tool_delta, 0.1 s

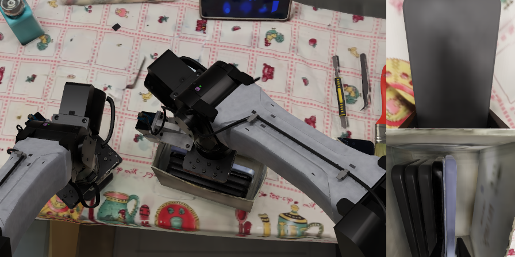R -4 774 240, 1 100 3, 33 -3 94, 15. L -221 847 233, -12 99 11, 70 0 71, 66. Camera 861, -5 94 35, 100 5 0

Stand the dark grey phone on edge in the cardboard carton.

R499499496500499501508 L499499502500500499459
